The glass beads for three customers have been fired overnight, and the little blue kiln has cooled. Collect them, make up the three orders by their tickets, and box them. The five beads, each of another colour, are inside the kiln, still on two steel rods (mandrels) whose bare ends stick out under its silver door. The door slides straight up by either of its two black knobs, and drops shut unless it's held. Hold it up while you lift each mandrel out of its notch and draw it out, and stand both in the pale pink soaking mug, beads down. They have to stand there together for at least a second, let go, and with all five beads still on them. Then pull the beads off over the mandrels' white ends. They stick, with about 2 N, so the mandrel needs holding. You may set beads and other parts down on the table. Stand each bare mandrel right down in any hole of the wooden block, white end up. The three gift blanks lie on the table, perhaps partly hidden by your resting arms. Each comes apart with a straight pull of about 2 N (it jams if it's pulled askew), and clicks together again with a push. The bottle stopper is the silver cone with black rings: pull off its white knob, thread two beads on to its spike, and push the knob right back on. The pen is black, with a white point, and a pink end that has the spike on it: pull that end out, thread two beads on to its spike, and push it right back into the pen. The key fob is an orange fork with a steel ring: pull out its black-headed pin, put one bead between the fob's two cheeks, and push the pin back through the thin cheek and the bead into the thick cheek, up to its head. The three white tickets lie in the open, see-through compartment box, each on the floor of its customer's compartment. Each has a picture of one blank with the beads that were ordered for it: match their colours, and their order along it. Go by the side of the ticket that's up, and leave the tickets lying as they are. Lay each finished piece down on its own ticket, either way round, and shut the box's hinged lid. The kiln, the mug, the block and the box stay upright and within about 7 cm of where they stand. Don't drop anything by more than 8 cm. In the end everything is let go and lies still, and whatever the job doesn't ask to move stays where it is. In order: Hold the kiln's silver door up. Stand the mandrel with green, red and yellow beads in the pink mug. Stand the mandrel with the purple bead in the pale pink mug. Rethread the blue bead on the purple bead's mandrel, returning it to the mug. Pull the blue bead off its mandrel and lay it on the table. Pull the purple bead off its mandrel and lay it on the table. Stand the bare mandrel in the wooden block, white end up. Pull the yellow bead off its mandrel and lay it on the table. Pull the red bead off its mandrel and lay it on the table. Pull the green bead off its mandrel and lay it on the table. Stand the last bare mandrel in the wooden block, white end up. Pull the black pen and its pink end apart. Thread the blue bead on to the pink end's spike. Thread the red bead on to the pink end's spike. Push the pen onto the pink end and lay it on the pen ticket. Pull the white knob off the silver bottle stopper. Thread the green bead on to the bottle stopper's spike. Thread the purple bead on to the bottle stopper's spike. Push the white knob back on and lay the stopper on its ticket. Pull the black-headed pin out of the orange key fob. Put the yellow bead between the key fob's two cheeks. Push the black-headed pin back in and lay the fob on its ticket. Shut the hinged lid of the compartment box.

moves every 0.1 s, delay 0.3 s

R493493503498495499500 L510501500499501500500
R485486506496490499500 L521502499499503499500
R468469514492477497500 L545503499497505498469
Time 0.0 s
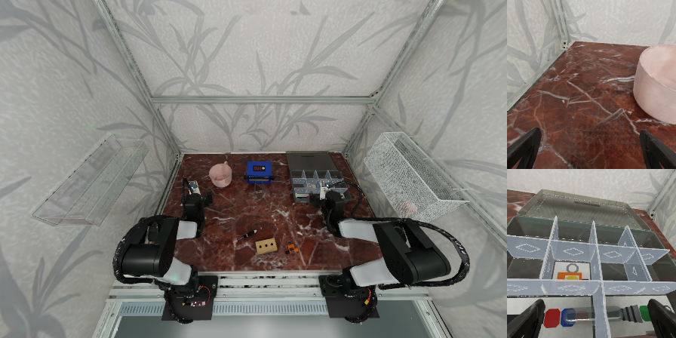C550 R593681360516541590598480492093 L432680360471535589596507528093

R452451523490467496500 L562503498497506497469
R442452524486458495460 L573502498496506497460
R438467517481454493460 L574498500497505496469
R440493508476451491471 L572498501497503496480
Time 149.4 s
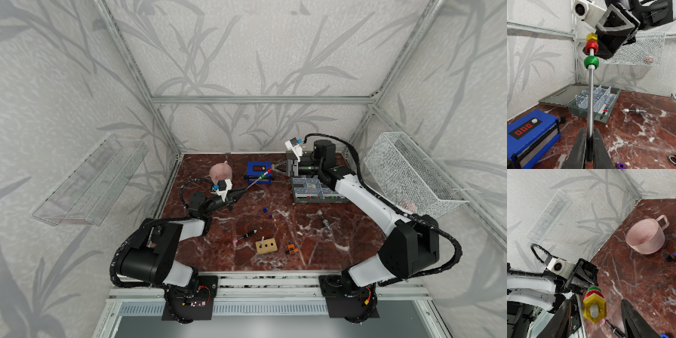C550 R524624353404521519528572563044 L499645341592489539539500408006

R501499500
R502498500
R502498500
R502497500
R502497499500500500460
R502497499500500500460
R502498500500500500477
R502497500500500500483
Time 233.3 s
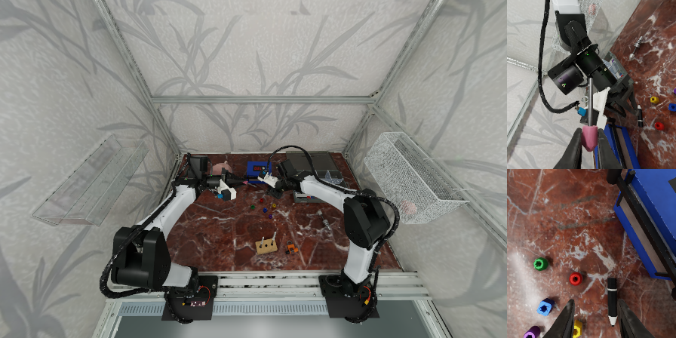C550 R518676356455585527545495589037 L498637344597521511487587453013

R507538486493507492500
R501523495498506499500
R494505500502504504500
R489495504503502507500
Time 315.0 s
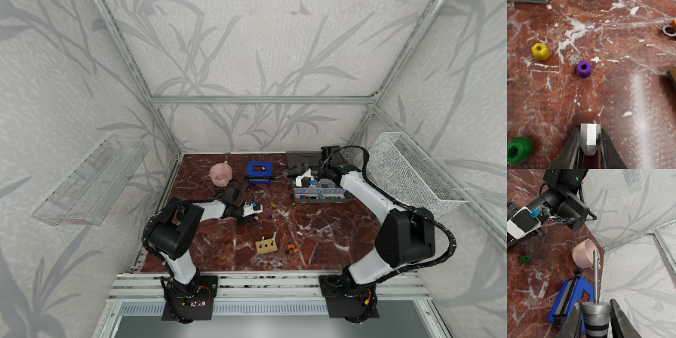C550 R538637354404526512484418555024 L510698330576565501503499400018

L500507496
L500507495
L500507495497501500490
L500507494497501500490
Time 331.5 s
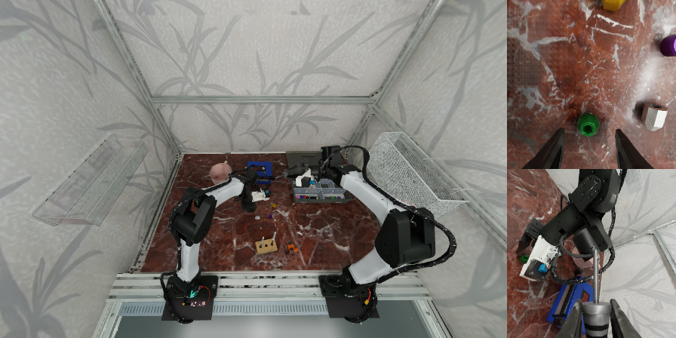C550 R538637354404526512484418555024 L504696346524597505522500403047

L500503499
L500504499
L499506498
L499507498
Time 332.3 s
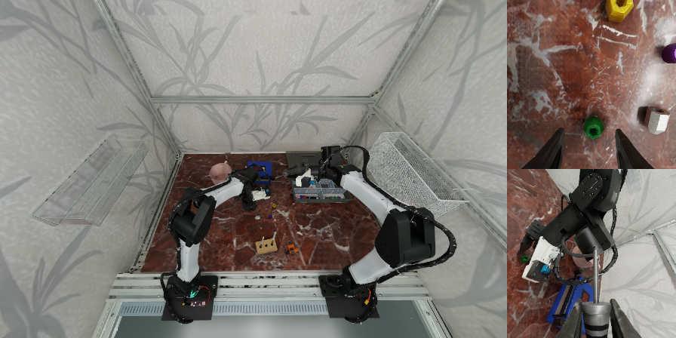C550 R538637354404526512484418555024 L505696347525596508522502403047

L497513494497500502500
L497512494497500502500
L496512494497500502500
L496512494497500502500
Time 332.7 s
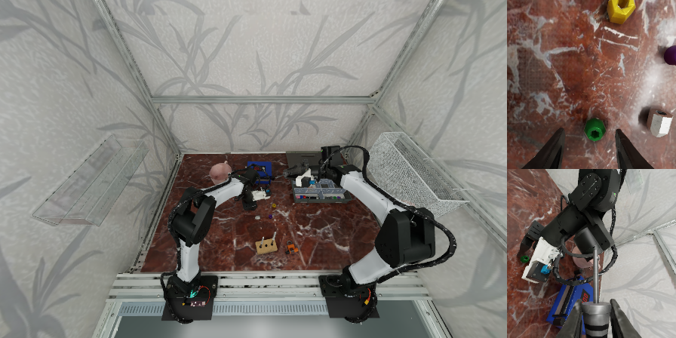C550 R538637354404526512484418555024 L505696347526596508522502403047

L496512494497500502500
L496512494496500502500
L496511495497500502500
L497509496497500501500
L497509496497500501500
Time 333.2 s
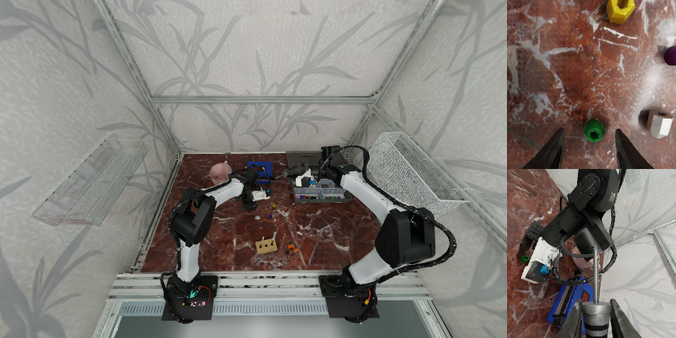C550 R538637354404526512484418555024 L505697347525596508522502403047

L498507498
L499504499
hold
hold
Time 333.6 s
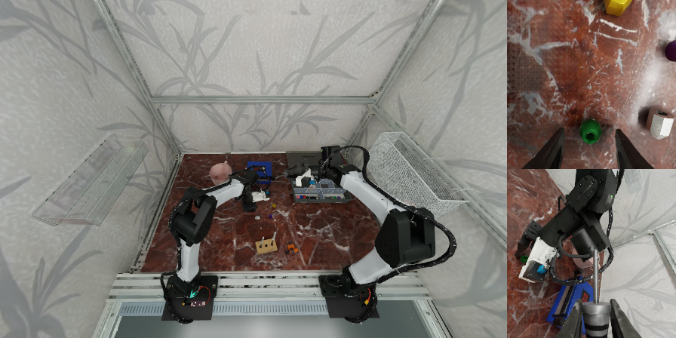C550 R538637354404526512484418555024 L504699346524597506522500403047

hold
L501499500500500500460
L501499500500500500460
L500499500500500500473
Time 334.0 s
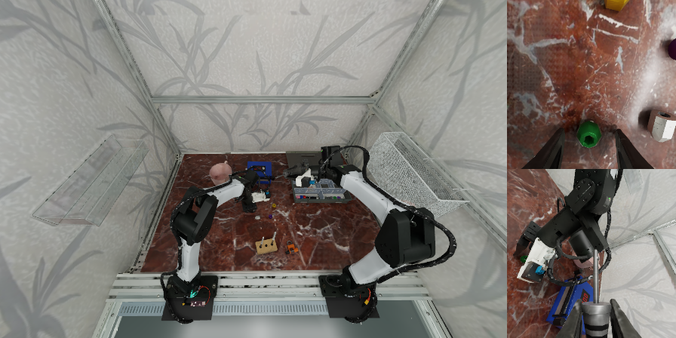C550 R538637354404526512484418555024 L504699346524597505522500403047

L500499500500500500479
L500499500500500500479
L500499500500500500479
hold
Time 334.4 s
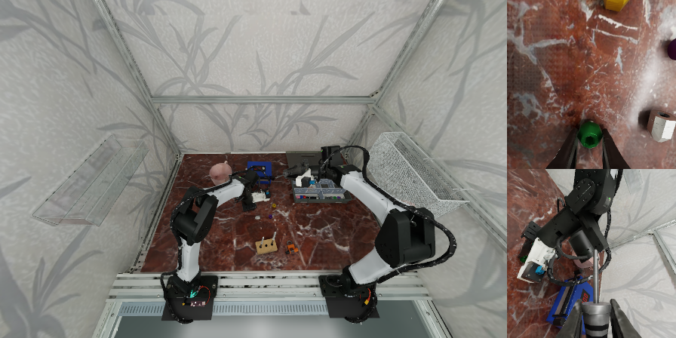C550 R538637354404526512484418555024 L504699346524597505522500403022

hold
L500485500
L500472500
L501464502
L502459504
L504455501502496492490
L505453498502492486490
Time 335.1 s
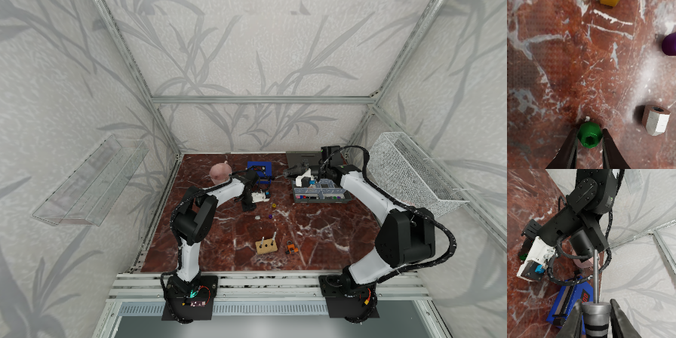C550 R538637354404526512484418555024 L504697345523597503522498403022

L510447497501485475490
L511444497500479467490
L513444498499475462490
L518443500499474459490
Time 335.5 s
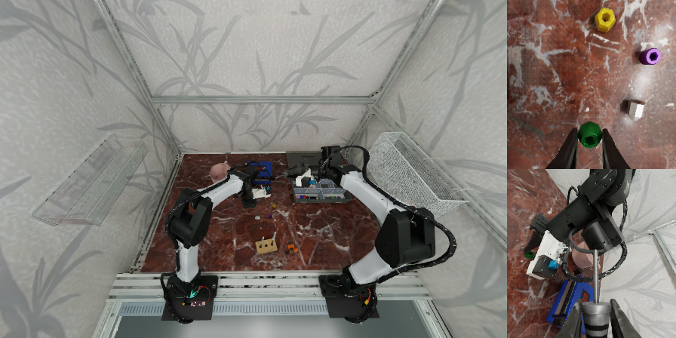C550 R538637354404526512484418555024 L506686344532595504527496404022

L523440503500474457490
L524437505501474455490
L523434507502473454490
L522430509503473454490
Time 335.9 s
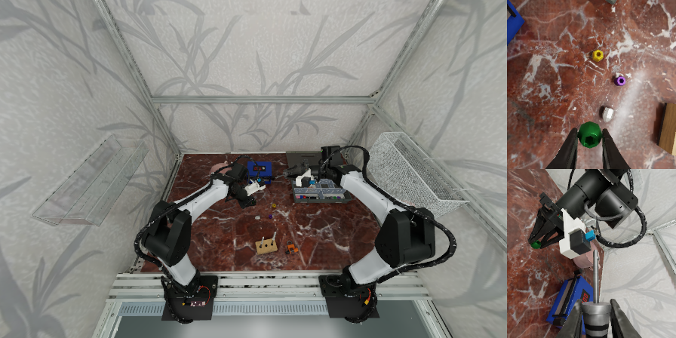C550 R538637354404526512484418555024 L507674341558580513547479415022

L521426510504472453490
L521422510505472452490
L520419509506472452490
L517416510507471452490
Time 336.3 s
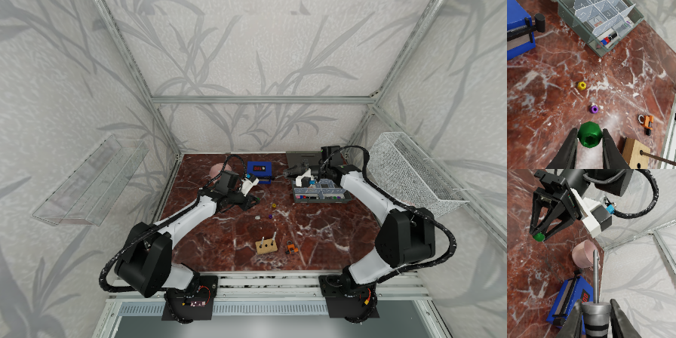C550 R538637354404526512484418555024 L511663339577556530559455433022

L513417514507471455490
L508420515507472457490
L506432518508478467490
L505445521509483475490
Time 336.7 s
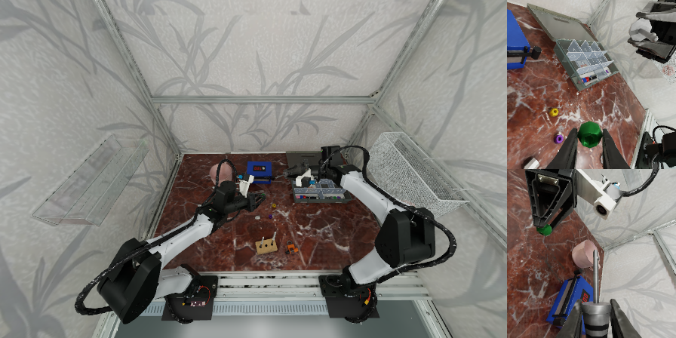C550 R538637354404526512484418555024 L519649337583525551552430450022

L506458523508488483490
L509466523508492488490
L507462517510494490490
L503459511511495490490
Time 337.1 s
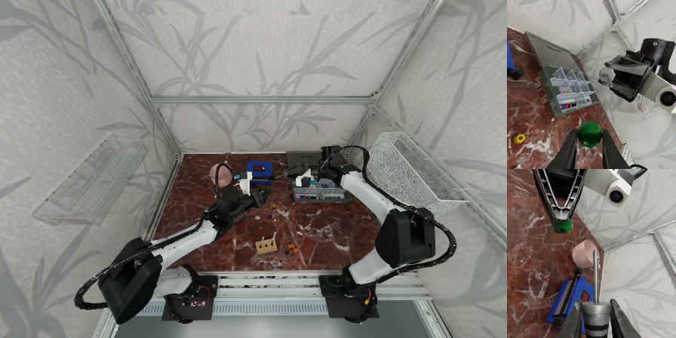C550 R538637354404526512484418555024 L522643341578513561546422457022

L500461507511496491490
L499464506510496491490
L499464505510497492490
L499465505510497492490
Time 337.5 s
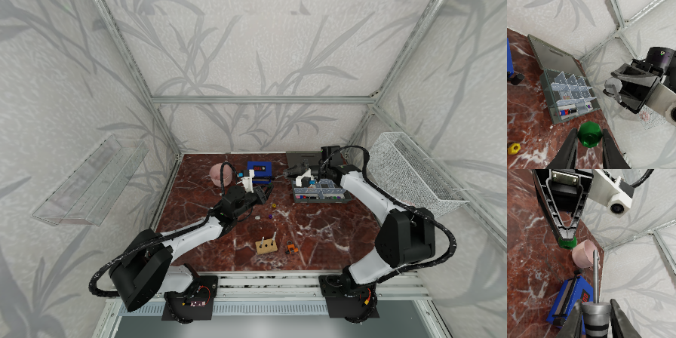C550 R538637354404526512484418555024 L524642344577512563546422458022

L499468504509498492490
L499475502508498494490
L499483500505499496490
L499489500503500498490
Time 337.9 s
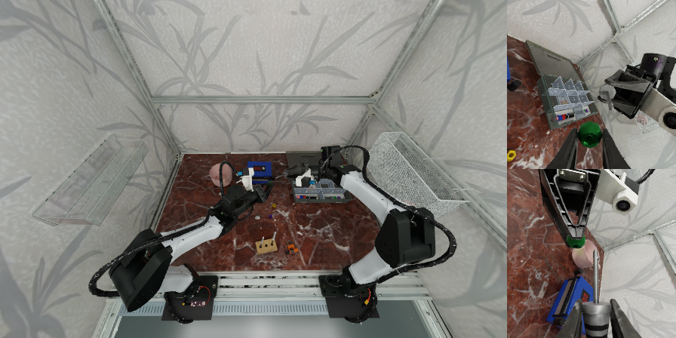C550 R538637354404526512484418555024 L524637345576505565543422455022

L499493499
L499496499
L499498499
hold
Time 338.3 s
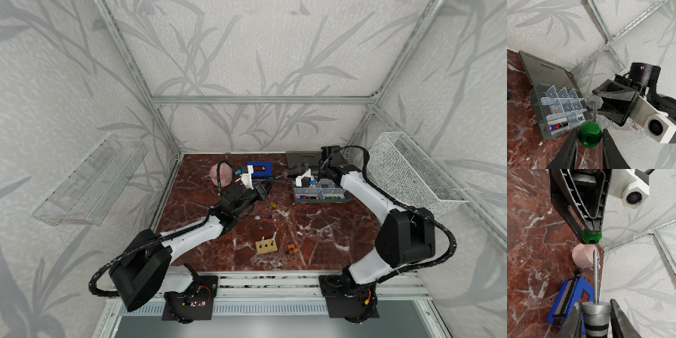C550 R538637354404526512484418555024 L525634345575501566542422453022

hold
hold
L500502499
L501502499
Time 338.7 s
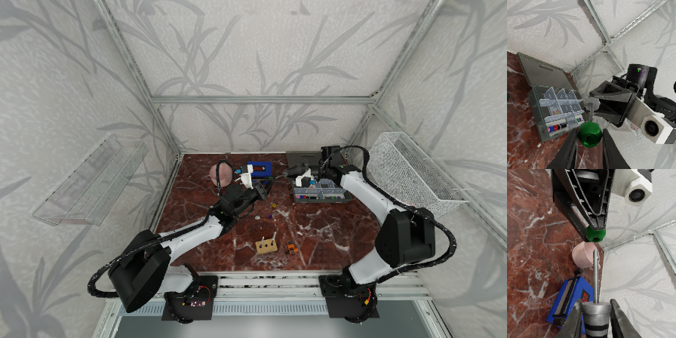C550 R538637354404526512484418555024 L524633345575500566541422453022

L501502499
L500502500
L500502500
L500502500
L501502499
L500502500
L500502500
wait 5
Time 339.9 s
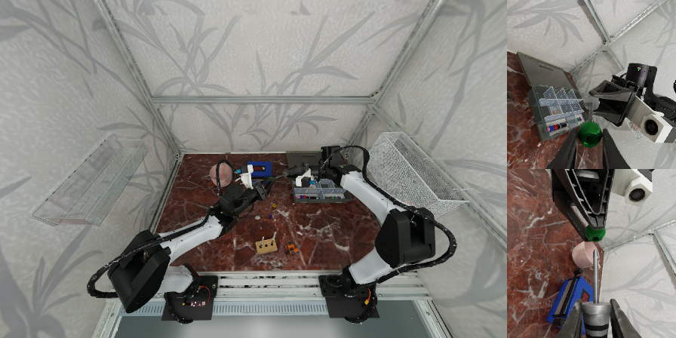C550 R538637354404526512484418555024 L525634345576501565541422453022

hold
R499500500
R498499500
R498499500
R497498500
R497498500
R498498500
R499498501
R500498502
R500498502
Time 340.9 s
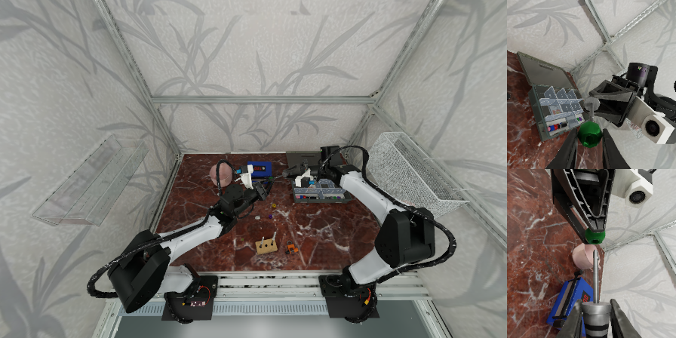C550 R537637353404526511484418555024 L525634345576501565541422453022

R500498501
R500498502
R500499501
R497499499
R495499497501499500490
R494499496
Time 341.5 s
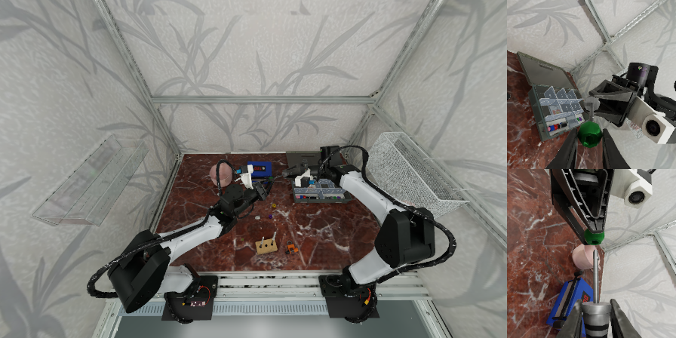C550 R537637353404526512484418555024 L525634345576501565541422453022

R493501495500498500490
R493501495500498500490
R494502495
R493502494500497500490
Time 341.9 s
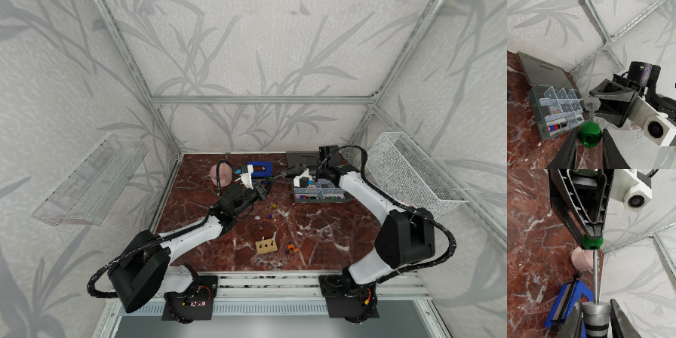C550 R535636353404526511484417554024 L525634345576501565541422453022

R492501493500497500490
R493501493500497500490
R496502496
R499502497
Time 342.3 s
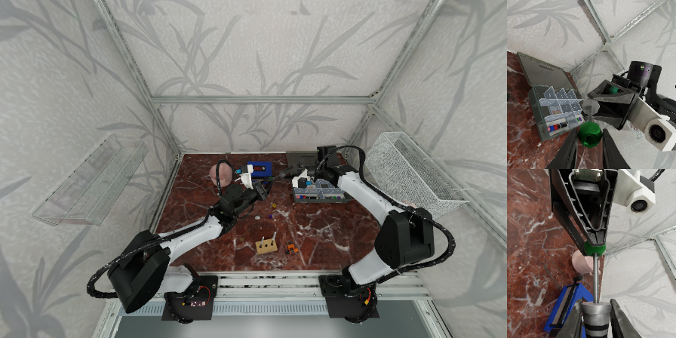C550 R532636351404526508482417553024 L524633345576500565541422453022

R499501498 L503502501
R499502498 L506502502
R499501498 L506502503
R499502498 L508503505
R500502498 L510504505
R500502498 L509503505
